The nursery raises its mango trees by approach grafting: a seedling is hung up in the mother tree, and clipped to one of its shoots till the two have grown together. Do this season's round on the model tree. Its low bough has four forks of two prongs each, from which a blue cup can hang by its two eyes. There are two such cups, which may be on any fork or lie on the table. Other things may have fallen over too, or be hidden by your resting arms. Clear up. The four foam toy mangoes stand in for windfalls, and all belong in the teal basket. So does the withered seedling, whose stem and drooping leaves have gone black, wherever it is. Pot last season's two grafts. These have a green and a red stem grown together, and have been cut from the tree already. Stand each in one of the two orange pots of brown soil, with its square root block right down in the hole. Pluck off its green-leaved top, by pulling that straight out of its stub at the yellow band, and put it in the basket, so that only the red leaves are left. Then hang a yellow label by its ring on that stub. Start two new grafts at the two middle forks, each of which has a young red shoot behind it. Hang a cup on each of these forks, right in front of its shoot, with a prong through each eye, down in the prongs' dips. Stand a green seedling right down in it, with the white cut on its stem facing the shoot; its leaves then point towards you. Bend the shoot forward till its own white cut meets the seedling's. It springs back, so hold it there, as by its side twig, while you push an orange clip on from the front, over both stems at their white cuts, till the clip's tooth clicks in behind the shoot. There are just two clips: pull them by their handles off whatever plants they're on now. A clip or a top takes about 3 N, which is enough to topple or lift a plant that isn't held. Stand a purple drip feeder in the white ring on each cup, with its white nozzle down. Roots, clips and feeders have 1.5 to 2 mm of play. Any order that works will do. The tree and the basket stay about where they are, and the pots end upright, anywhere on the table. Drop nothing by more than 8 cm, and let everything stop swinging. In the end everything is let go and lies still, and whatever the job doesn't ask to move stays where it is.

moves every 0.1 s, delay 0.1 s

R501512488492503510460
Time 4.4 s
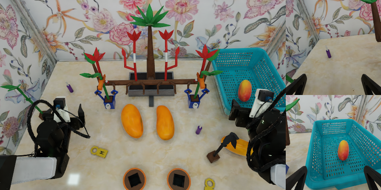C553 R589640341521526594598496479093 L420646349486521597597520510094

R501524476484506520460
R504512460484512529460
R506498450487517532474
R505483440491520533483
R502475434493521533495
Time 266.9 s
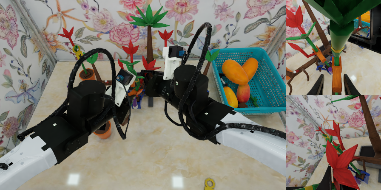C553 R497604349440518578570559540009 L485614335547548574577520439034

L501502500499500500465
L500502501500500500485
L498502502500499500487
L498502502500499500487
L498502501500499500487
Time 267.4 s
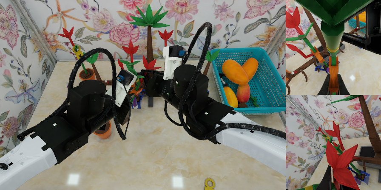C553 R497603349440518578570559540009 L486613335549548573576519438013

R505513503498502496492 L499500499
R511525505495504493492 L498498496500500499490
R512527507495505492492 L497497496
R514529508495506491492 L496496496
R515528509496507491492 L493494495501498499490
R515527510496507491492 L491492494501497500490
R515527510496507491492 L488494489500497500490
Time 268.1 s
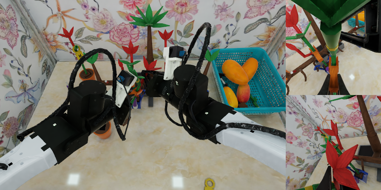C553 R497605349441520578571559539009 L486614334549549572575518437013

R515527510496507491492 L486497486499497501490
R513524508496506492492 L484496484500497501490
R512524507497505493492 L483496483499496501490
R508520504497503494492 L483497481499497501490
R505518503498502495492 L484500480498498501490
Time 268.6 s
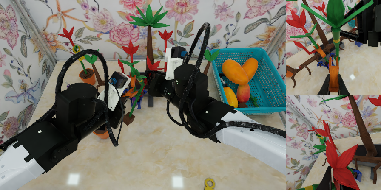C553 R500607351445523580575557535009 L482609328548548573576519438013

R498504495499498500492 L485493481499498500490
R490491488501494505492 L487486482501498499490
R488481487503493507492 L490487485
R488472488505493508492 L492488489501498498490
R490473488505494507492 L494492494501498498490
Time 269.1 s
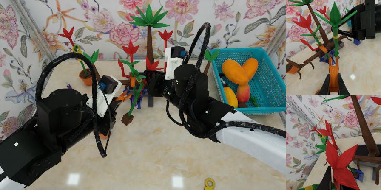C553 R498606350442521579572558537009 L478604322549546574576520438013

R492475489504495506492 L495497497
R495479491503497505492 L497499499
R497482492503498504492 L497500499
R498484493503498504492 L498502500
R499485493503498504492 L498505501499499499490
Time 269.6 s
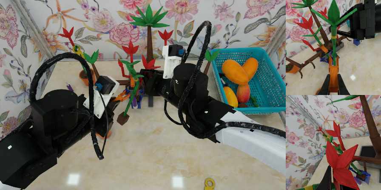C553 R496603349439519577569560540009 L478603322549546574576520438013

R502494497502500501492 L499505500
R504504500501501498492 L499505500
R504504500 L499505500
R503504500 L499505500
R502504499 L499505500
R502504499 L499505500
R502504499 L499505500
R502504499 L499505500
R502504499 L499505500
R502504499 L499505500
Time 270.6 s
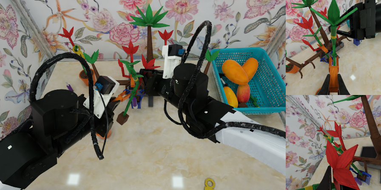C553 R496603349439518577569559541009 L478603321549546574576520438013

R502503499 L499505500
R502501499 L499504500
R501499499 L499501500
R501498499 L499498501
R501498499 L500497501
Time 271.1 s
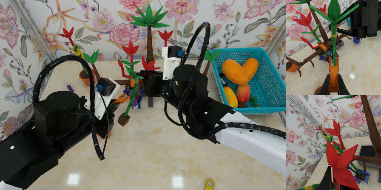C553 R496604349439519577570558541009 L477605321549547574576519438013

R502498500 L500497501
R502498500 L501497500
R502498500 L500497500
R501498499 L500497500
R501498499 L500497501
R501498499 L501497500
R502497500 L501497500
R502497500 L500497500
R501497500 L496512491497506503490
R501497499 L493527481493512507490
R488499490501494495492 L479540474490514508490
R476501482502486489492 L469546470488514509490
R459495475506479485492 L461550469487510507490
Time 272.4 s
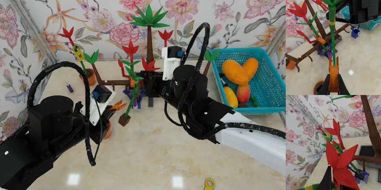C553 R495605348438521576571555543009 L470614317550554568572518433013

R444487471510474484492 L460550467487509505490
R432484472513472485492 L460551466486506502490
R428490474514471484492 L460551466486503499490
R428498477515472484492 L462548468487498496490
R429503479515474485492 L463546469488494494490
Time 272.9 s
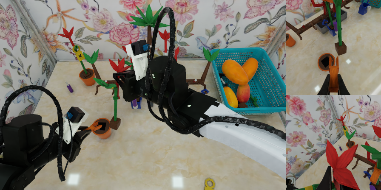C553 R471596341420521557560534572009 L447631310543564564577511437013

R437510481513477488492 L470540473490492493490
R445514482511481490492 L475535477492491493490
R459514487509486494492 L485525482494494493490
R469509491507490497492 L491518486496496494490
R481505494504493499492 L499509491497500495490
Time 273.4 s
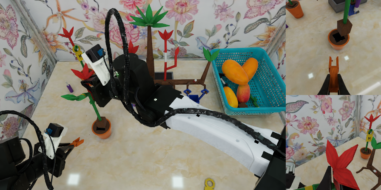C553 R452599337412523542546517587009 L432644305533568566589501455013

R488499496503495500492 L506505493499503496490
R491497497502496501492 L509502495499505497490
R492496497501497501492 L509502495499505497490
R494499500500499501492 L506499497499504498490
R497503503499500500492 L504496499500503499490
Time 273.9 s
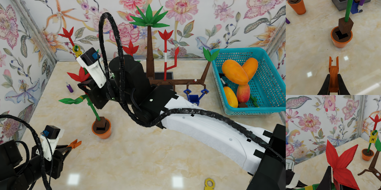C553 R450599337412523541544515588009 L431645304533568566590500455013

R497503503 L504496499
R497503502 L505496499
R496503501 L504496499
R496503501 L504496499
R496503502 L504496499
R496503502 L504496499
R496503501 L504496499
R496503501 L504496499
R496503501 L504496499
R496503502 L504495499
R496503502 L504495499
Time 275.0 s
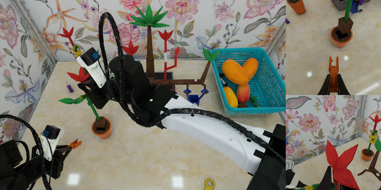C553 R450599337412523541544515588009 L432645304533568566589500455013

R496503502 L504496499
R496503501 L504498498
R496503502 L504498498
R496502502 L503498499
R497503502 L502498499
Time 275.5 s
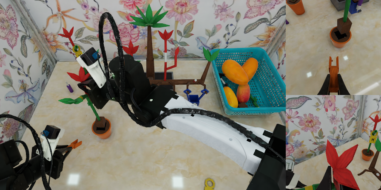C553 R450599337412523541544515588009 L432644304534568565589500454013

R496503502 L502497500
R496503501 L502497500
R496502501 L502498500
R496503502 L502498500
R497503502 L502498500
R496503502 L502498500
R496503502 L502498500
R496503502 L502498500
R496503502 L501498500
R496503502
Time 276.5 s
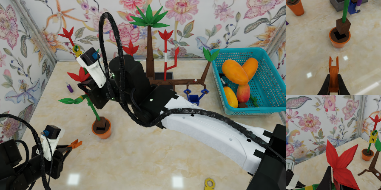C553 R450599337412523541544515588009 L432644304534568565589500454013

R497502502
hold
R499497499
R500497499
hold
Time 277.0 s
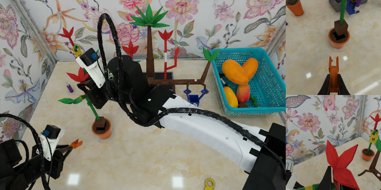C553 R450600337412523541544515588009 L433644304535568565588499453013

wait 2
R496501497499498500492
R493501496499496501492
R493505498498496500492
R495510500498498499492
R497512500498499498492
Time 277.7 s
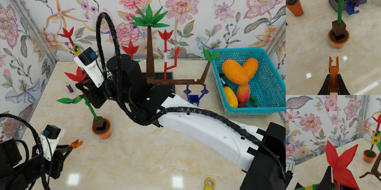C553 R448600337410523538542515589009 L433644304535568565588499453013

R497512500
R498512501498499498492
R497514501497500498492
R496511502498500499492
R495507502500500501492
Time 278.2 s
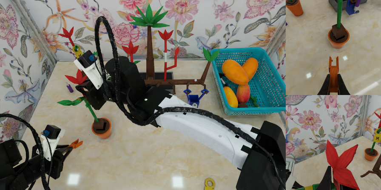C553 R447604338411525538542516589009 L433644304535568565588499453013

R502503502501501503492
R507499500503503505492
R509505499502503505492
R510507497502503505492
R511504495502502504492
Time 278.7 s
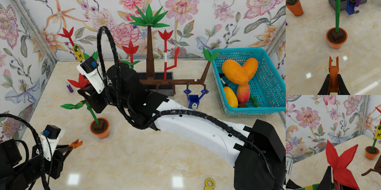C553 R447610338411524538543516589009 L433644304535568565588499453013

R511505491501502503492
R510497492501502503492
R509496494
R506496495
R506497496
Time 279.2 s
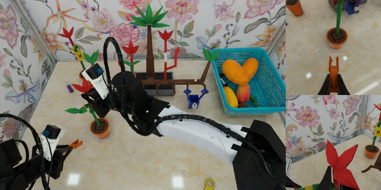C553 R449612337410521539543516589009 L433644304535568565588499453013

R505499498500501499492
R504501500500501498492
R504500500
R504500500
R503501499
R503500499
R503500499
R504500500
R504500500
R504501500
R503501499
R503500499
R503500499
R503500500
R503500500
R504500500500501498518
R503500499500501498518
R503500499500501498515
R503500499
R504500500
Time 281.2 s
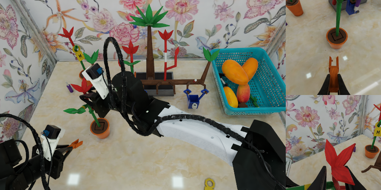C553 R449612337410521539543516589026 L433644304535568565588499453013

R504500500
R515504493499500496500
R528507487498498495500
R540499487500502497536
R546484491504505502536
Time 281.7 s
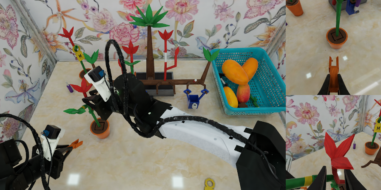C553 R453616334411525539543517588042 L433644304535568565588499453013

R557487500505514504520
R567497506505521504500
R576516510503527501500
R579526513503530501500
R581530514503532501500
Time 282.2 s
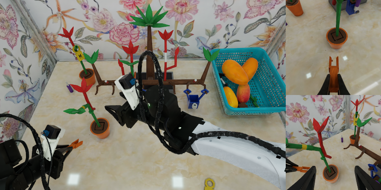C553 R478619333422524557561514578062 L433644304535568565588499453013

R581531514504533501500
R581529514505534501500
R582527513505534502500
R582532512504535500500
R582535512504535499500
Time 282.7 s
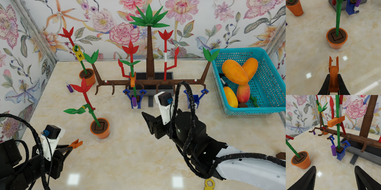C553 R507637334450527583587509549062 L433644304535568565588499453013

R581536511503534498500
R580536511503534497500
R575541513500531495500
R570546515498528494500
R555538523498523495500
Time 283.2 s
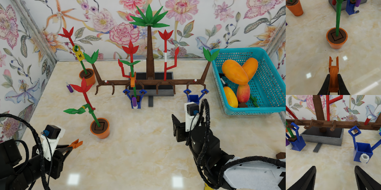C553 R535653338487529595599501513062 L433644304535568565588499453013

R541530529499518495500
R523517526500511498500
R511508522502506500500
R506503510502503500500
R505504502
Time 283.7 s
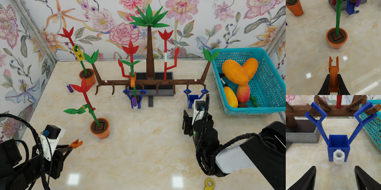C553 R544662348503531595600499498062 L433644304535568565588499453013

R504504498
R504503498
R505501498
R506499498500502499500
R506499498
R506499498
R506499498
R506499498
R506499498
R506499498
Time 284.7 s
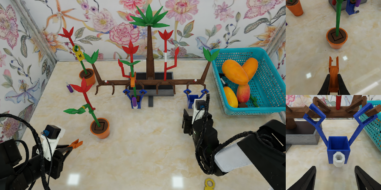C553 R544662348503531595600499497062 L433644304535568565588499453013

R505499497
R504500497
R502503497
R502505496
R502505496
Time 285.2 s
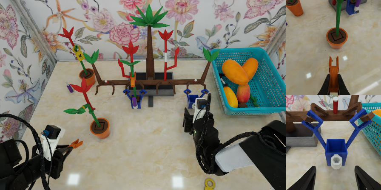C553 R545660348505529595600499496062 L433644304535568565588499453013

R502505496
R502505496
R500510504498498498500
R498515511497497498500
R498517519497497499500
R495517525498497500500
R495516523497497500500
R496518519496498499500
R496515511496497499500
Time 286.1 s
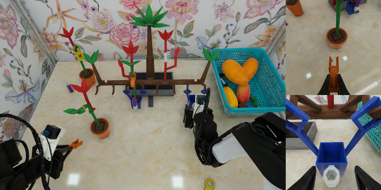C553 R547664356506531595600499494062 L433644304535568565588499453013

R495515505496497498500
R495514501496497498500
R495513500497497499500
R495505502500498500500
R495496503503499502500
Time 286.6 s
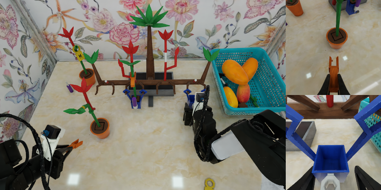C553 R547665357506532595600498494062 L433644304535568565588499453013

R495496503503499502500
R496497503
R496499503
R496500502
R496501502
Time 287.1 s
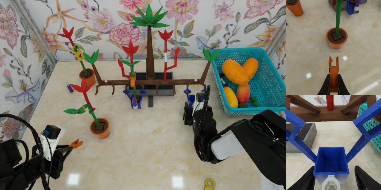C553 R547664357506531595600499494062 L433644304535568565588499453013

R496501502
R496501502
R496501502
R496501502
R496501502
R496502502
R496502502
R496502502
R493505502499499500500
R490509502499498500500
R492509502
R494510501
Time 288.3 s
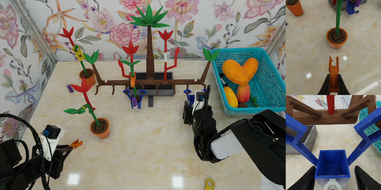C553 R547664358506530595600499494062 L433644304535568565588499453013

R494507500
R494506500
R497503500
R500499500500500500500
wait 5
R499500500500500500494
R499500500500500500494
R499500500500500500488
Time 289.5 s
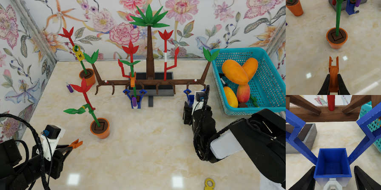C553 R547664358506530595600499494057 L433644304535568565588499453013

R499500500500500500488
R499500500500500500488
R499500500500500500488
R500500500500500500488
R500500501500500500488
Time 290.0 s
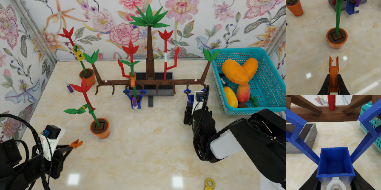C553 R546664358505530595600499495041 L433644304535568565588499453013

R500500501500500500494
R500500500500500500494
R501499493498501500494
R502498485497501500504
R503496477497501499500
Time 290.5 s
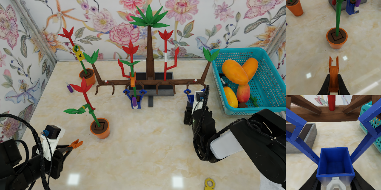C553 R547664358506531595600499494041 L433644304535568565588499453013

R503494472
R505493472500504501500
R506494472502506501500
R489500476500505500500
R472505480499504498500
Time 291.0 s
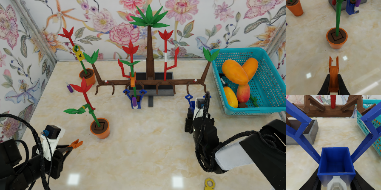C553 R545663346508533594600496493040 L433644304535568565588499453013

R449502489500501499500
R436499497502500500500
R440499507502500501500
R450503510501501501500
R471505513500503501500
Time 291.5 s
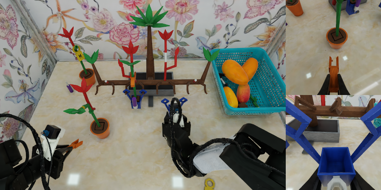C553 R519661346501531595600496500040 L433644304535568565588499453013

R482505513500504501500
R494506509500504501500
R498506505
R500506502
R500505501
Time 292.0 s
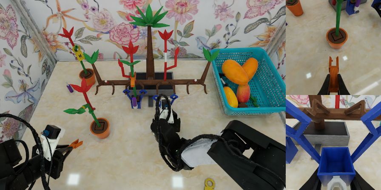C553 R515661349503531595600496498040 L433644304535568565588499453013

R502499502
R504494503502502502500
R503494503502502502500
R503493503503501503500
R502493503503501503500
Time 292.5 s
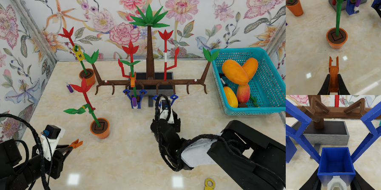C553 R515661349504531595600495497040 L433644304535568565588499453013

R502494503503501503500
R501494502502501502500
R501495502502501502500
R501495502502501502500
R501495502502501502500
R501495502502501502500
R502495502502501502500
R501495502502501502500
R501495502502501502500
